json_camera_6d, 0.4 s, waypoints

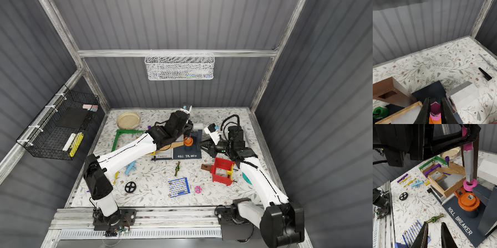R 70 104 761, -87 -4 49, 46 -42 78, 16. L 7 -14 789, 36 -32 88, 91 33 -25, 12. Camera 894, -1 -63 -78
{"right": {"position": [0.070, 0.104, 0.761], "rotation": [-0.173, -0.909, -0.379, 0.461, -0.415, 0.784], "gripper": 0.016}, "left": {"position": [0.007, -0.014, 0.789], "rotation": [0.213, -0.887, -0.410, 0.908, 0.335, -0.253], "gripper": 0.012}}

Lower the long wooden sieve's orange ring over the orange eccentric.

{"right": {"position": [0.070, 0.104, 0.761], "rotation": [-0.173, -0.909, -0.379, 0.461, -0.415, 0.784], "gripper": 0.015}, "left": {"position": [0.008, -0.004, 0.800], "rotation": [0.215, -0.887, -0.408, 0.907, 0.336, -0.253], "gripper": 0.000}}
